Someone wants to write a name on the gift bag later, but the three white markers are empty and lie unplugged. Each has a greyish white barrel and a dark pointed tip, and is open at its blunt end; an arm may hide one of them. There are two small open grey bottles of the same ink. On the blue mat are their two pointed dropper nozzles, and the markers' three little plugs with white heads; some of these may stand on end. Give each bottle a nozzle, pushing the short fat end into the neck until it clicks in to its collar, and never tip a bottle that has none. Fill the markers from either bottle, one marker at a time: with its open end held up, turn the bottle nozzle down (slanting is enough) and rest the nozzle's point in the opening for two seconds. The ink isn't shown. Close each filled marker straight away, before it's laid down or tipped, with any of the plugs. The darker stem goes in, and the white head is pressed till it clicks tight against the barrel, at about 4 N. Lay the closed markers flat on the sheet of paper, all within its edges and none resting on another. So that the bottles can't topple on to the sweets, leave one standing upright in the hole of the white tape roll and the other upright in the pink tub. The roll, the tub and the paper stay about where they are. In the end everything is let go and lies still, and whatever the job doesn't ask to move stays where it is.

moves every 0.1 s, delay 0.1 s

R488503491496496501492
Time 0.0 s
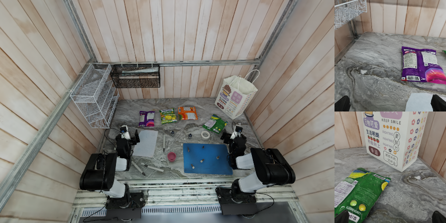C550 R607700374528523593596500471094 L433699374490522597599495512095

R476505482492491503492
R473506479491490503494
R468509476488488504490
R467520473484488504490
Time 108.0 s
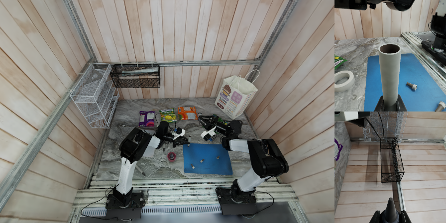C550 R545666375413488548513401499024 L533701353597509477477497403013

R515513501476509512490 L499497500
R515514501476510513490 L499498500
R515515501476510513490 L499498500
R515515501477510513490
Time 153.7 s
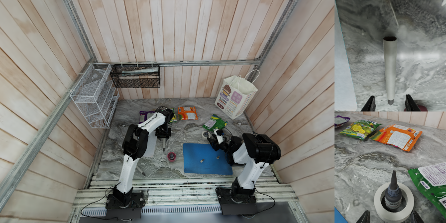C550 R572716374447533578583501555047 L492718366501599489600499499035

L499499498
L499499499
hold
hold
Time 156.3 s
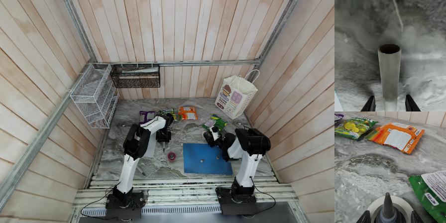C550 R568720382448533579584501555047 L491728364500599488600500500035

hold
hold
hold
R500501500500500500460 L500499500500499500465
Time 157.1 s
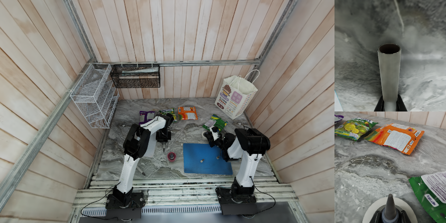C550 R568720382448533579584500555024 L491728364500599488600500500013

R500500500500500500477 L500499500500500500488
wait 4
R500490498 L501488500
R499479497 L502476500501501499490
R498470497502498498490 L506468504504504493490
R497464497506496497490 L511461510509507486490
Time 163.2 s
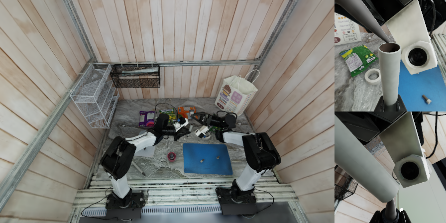C550 R531654371403481518499434425024 L532681361596526511512495401013

R501496500
R501496499
R501496499
R500498499
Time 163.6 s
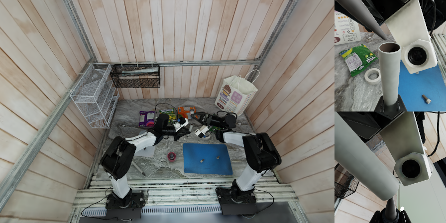C550 R531653371404480519499434425024 L532681361596526511512495401013

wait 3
R500502499
R500505499
R500507498
R499508497
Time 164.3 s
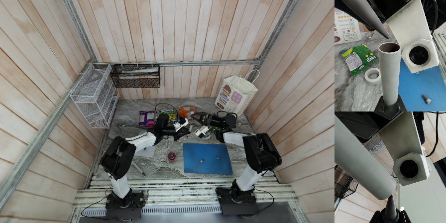C550 R531654370404481519499434425024 L532681361596526511513495401013

R499509496
R499510496
R499507497
R498505499
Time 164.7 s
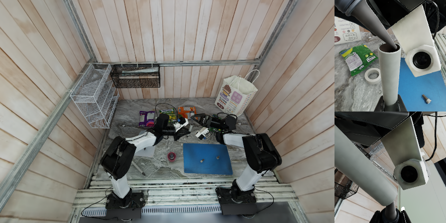C550 R531656369404480519498434425024 L532682361596527511513495401013

R498504500
R498505500
R498505500
R498505500
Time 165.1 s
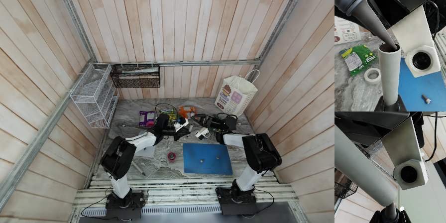C550 R531655369404480519498435424024 L532682361596527511513495401013

R498505500
R498506501
R499505501
R499503501
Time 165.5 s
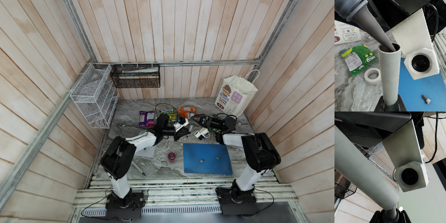C550 R531656369404480519499435424024 L532682361596527511513495401013

hold
hold
hold
hold
hold
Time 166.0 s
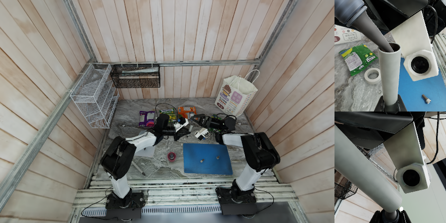C550 R531657369404480519499435424024 L532682361596527511513495401013

hold
hold
hold
hold
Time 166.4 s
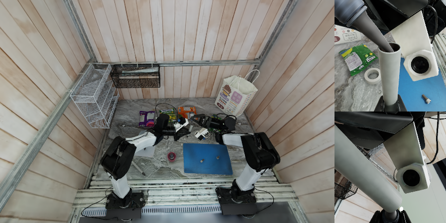C550 R531657369404480519499435424024 L532682361596527511513495401013

hold
hold
hold
hold
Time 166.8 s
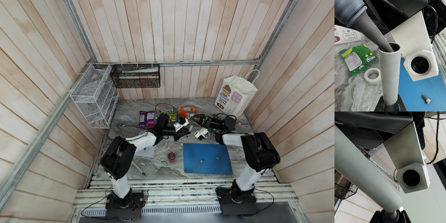C550 R531657369404480519499435424024 L532682361596527511513495401013

hold
hold
hold
hold
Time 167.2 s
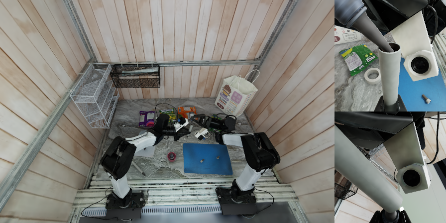C550 R531657369404480519499435424024 L532682361596527511513495401013

hold
hold
hold
hold
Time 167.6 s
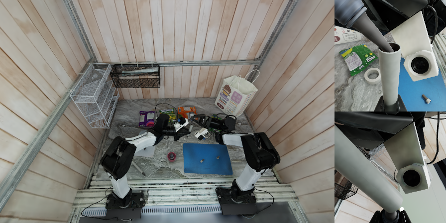C550 R531657369404480519499434424024 L532682361596527511513495401013

hold
hold
R501494503 L500500500
R501489506 L500501500
R501484508 L500502500
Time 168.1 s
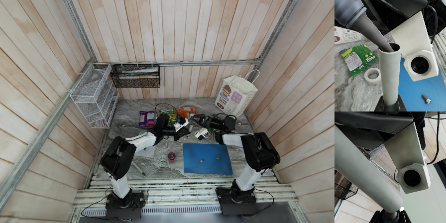C550 R531657369404480519499434425024 L532682361596527511513495401013

R502481510 L500504500
R507482509496501502490 L500503499
R511484508492502503490 L500503499
R517489507484503504490 L498506497500502499490
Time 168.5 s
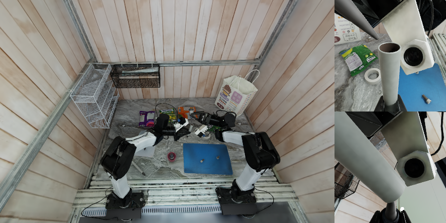C550 R530653372404480519499433426024 L532682361596526511513495401013

R522490506479505506490 L497508495501503498490
R522492504478505507490 L490520492501508495490
R520496501478505508490 L484531490502513492490
R516500501481505507490 L482532492502514491490
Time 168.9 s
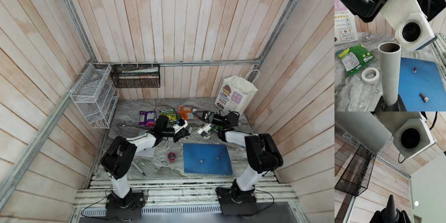C550 R536653374405481526500419441024 L530686359597523506508494400013

R515503501481505507490 L481533491503515490490
R515502500481506508490 L482527488506517488490
R514501500483506508490 L484523488507517488490
R515504500481506508490 L488514490506513491490
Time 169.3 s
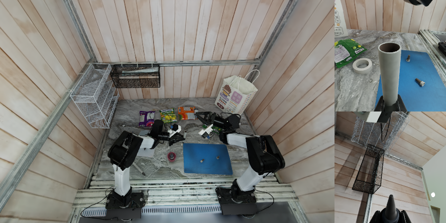C550 R539657374407483533502409458024 L524699357599516495496492400013

R516506501479507509490 L494503491506509493490
R518509501476508510490 L498495492506506495490
R518511500475508511490 L499497495504504497490
R518511501475508512490 L499501496501503499490
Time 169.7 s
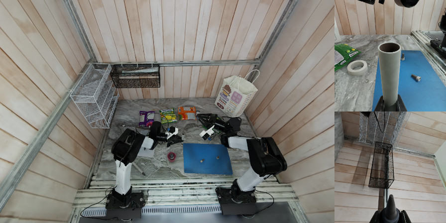C550 R542662375410486542506402479024 L523699356599511489490498401013

R518512501475509513490 L499503496
R518511501475509513490 L499503497
R518511500476509513490 L499504499
R518510501476509514490 L499504499
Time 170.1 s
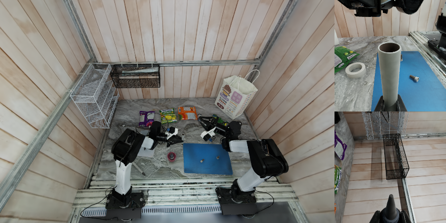C550 R546668375415490551515401504024 L523699355599510487487499401013

R518511501476510514490 L499503500
R518512500476510514490 L499502501
R518512500477510514490
R519512500478511515490
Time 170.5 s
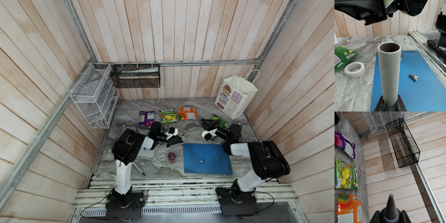C550 R549674375421495560526407527024 L523700355599510487487499401013

R519513500478511515490
R518513500478511516490
R518512500479511516490
R518512500479512516490
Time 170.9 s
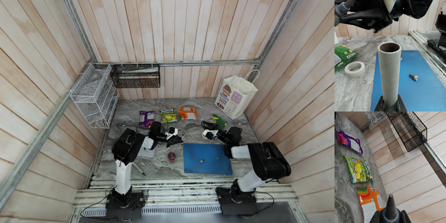C550 R554681376427502569540420544024 L523700355599511487487498401013

R518512499479512516490
R518512499480512516490
R518512499481513517490
R518514499481513517490
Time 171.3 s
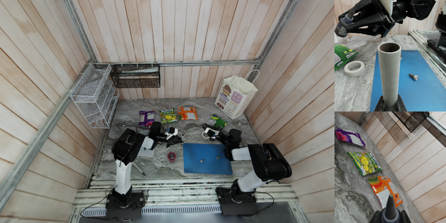C550 R558688376435509575555437555024 L523700355599511487487498401013

R518514499481513517490
R518514500482514517490
R518514500482514517490
R518515499482515517490
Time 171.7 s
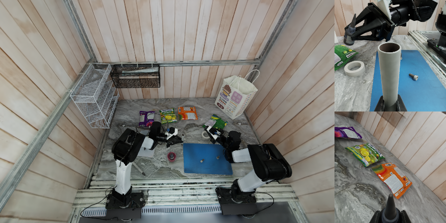C550 R561693377442516580568454558024 L523700355599511487487498401013

R518516499482515517490
R517516499483516517490
R516516499484516518490
R515515499485516518490
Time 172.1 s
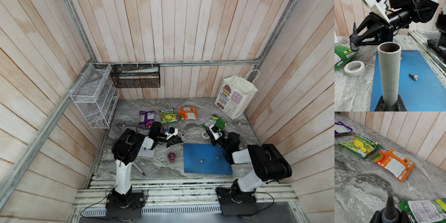C550 R567700377453526584582477553024 L523700355599511487487498401013

R515516499484517517490
R511516499488513514490
R507514498493509510490
R504512498497505507490
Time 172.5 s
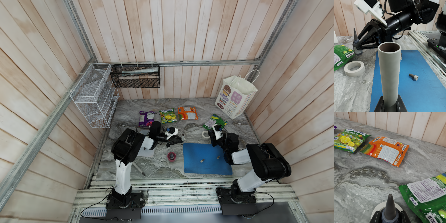C550 R570707377461534586590495543024 L523700355599511487487498401013

R502506499500503505490
R501497501503502505490
R501494502505502504490
R501495501505502504490
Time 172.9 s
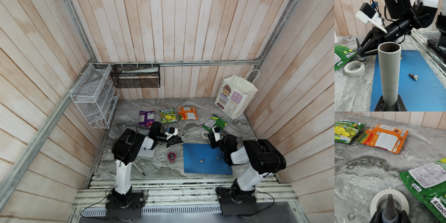C550 R571712376463537585591499540024 L523700355599511487487498401013

R500496501505502504490
R500492501505501503490
R499488502506501503490
R499486502506500503490
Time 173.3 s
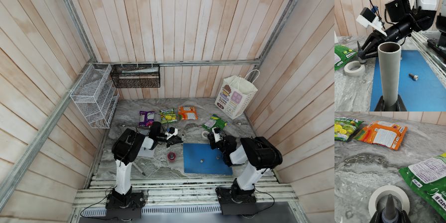C550 R571715376464538585592500539024 L523700355599511487487498401013

R499486501506500503490
R499488501505500503490
R499488501505500503490
R499489501505500502490
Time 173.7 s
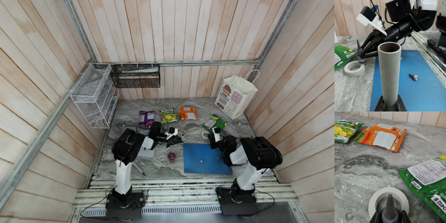C550 R571713376464536586592500539024 L523700355599511487487498401013

R499491501504499502490
R499494500
R499497500
hold
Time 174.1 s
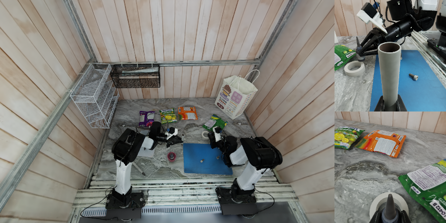C550 R571711376463533587592500539024 L523700355599511487487498401013

hold
hold
hold
hold
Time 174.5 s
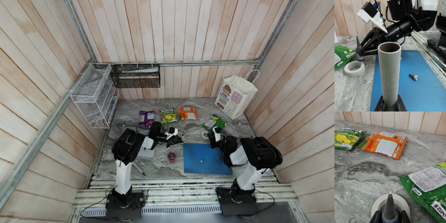C550 R571711376462532587592501540024 L523700355599511487487498401013

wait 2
R498503508
R495505517
R493506521
R493504522
R495504514
R498506509
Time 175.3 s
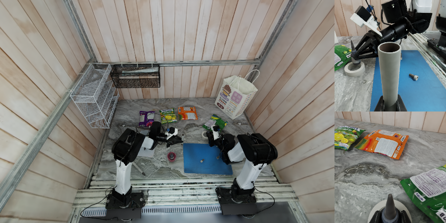C550 R569714381461533586591501541024 L523700355599511487487498401013

R500508506
R500507506
R499507505
R499503506
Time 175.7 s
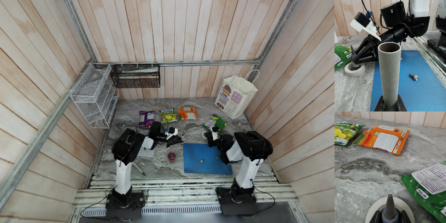C550 R569718381462535585592502540024 L523700355599511487487498401013

R499500506503502499490
R499501506503502499490
R500504505
R500504505
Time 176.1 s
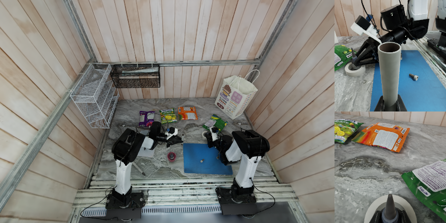C550 R569720381462535586592501540024 L523700355599511487487498401013

R500501505
R500500505
R500501504
R500501504
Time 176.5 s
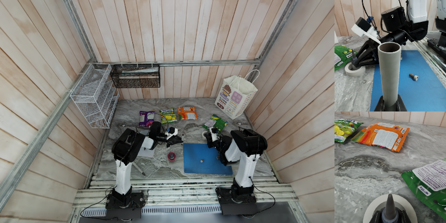C550 R569720381462533586592501540024 L523700355599511487487498401013

R500501504
R500501504
R500500502
R500501501
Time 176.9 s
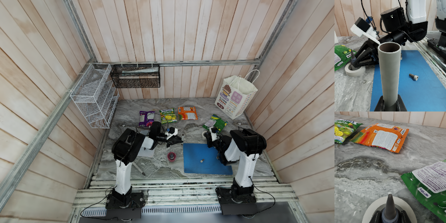C550 R569720382463533587592500539024 L523700355599511487487498401013

hold
hold
R500501500500499501525
R500501500500499501525
